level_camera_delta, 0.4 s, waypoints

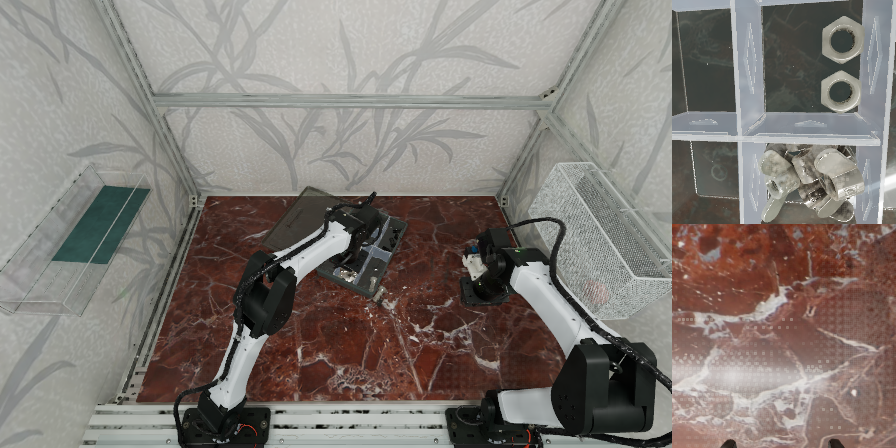R 346 770 379, -2 99 17, 100 1 5, 39. L 27 805 510, -2 97 26, 89 14 -44, 15. Camera 886, 0 77 63, 100 0 0

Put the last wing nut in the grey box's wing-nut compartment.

R500500500500500500501 L505529503499500498485
